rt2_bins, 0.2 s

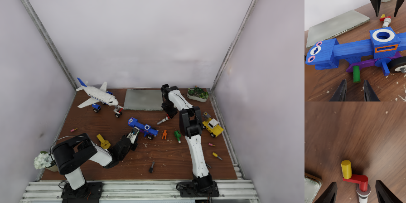R 463 -183 36, 3 -6 -100, -86 -50 0, 61. L 296 46 50, 84 -36 -39, -47 -86 -21, 29. Camera -120 -53 896, 63 -1 -78, -1 -100 1

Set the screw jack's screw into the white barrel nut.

0 128 128 123 128 128 128 88 128 128 128 128 128 128 176
